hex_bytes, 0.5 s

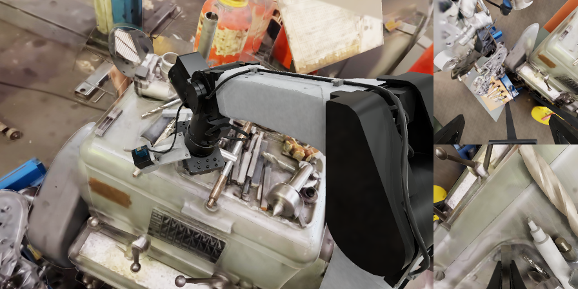R 39 523 320, -9 99 8, -35 -11 93, 10. L -328 254 110, -11 89 45, 96 -2 29, 94. Camera 558, 14 80 58, 98 -18 0

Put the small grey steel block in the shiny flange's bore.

56699B4587BA7719ABFFF800800800800800800001
